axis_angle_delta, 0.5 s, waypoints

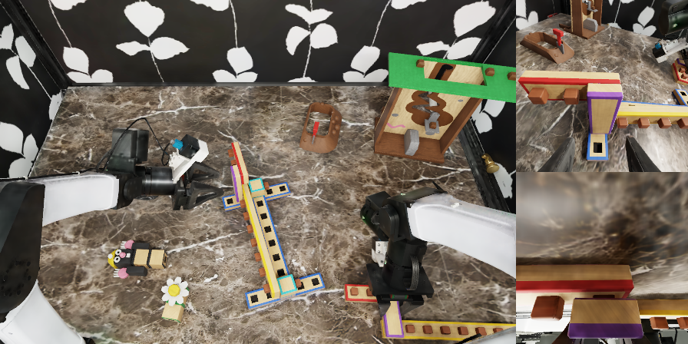R 117 -243 28, -46 -3 -89, -3 -100 5, 31. L 356 102 98, 18 -91 -37, -96 -25 15, 48. Camera 1 5 712, 53 1 -85, 0 -100 -1

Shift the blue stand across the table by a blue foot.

right position: 1.7 1.0 0.0; rotation: 0.52 -0.85 0.02 5.2; gripper: 0.0
left position: 0.0 0.1 0.0; rotation: 0.56 0.48 -0.67 0.4; gripper: 4.9
